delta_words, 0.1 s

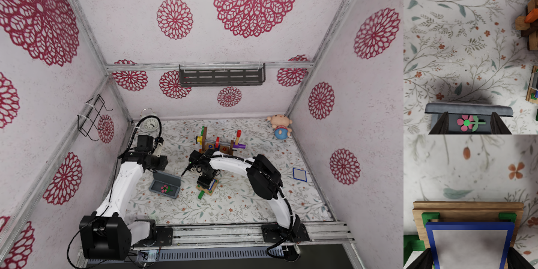R 20 860 387, -1 100 1, 47 -1 88, 69. L -203 717 424, 19 87 46, 97 -9 -24, 41. Camera 891, -1 77 64, 100 1 0

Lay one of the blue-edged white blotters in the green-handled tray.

R right 2 down 4 near 2 tipaway 0 close 41 L right 0 open 1
